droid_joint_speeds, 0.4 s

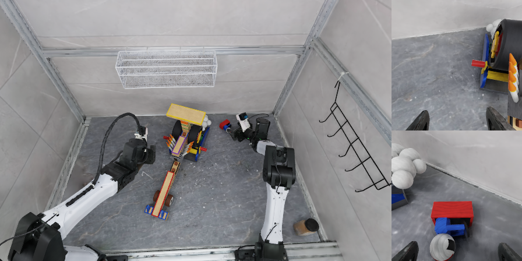R joints -9 140 93 18 -42 -19, 619 -293 45, 75 55 -37, 59 -81 -2, 80. L joints -29 85 60 -11 -18 -12, 406 141 194, 83 -11 -55, -13 -99 -1, 58. Camera -67 -30 912, 61 -4 -79, -5 -100 2

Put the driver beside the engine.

[0.08, 0.09, 0.09, 0.03, 0.07, 0.05, 0.11, 0.00, 0.00, 0.00, 0.00, 0.00, 0.00, 0.35]
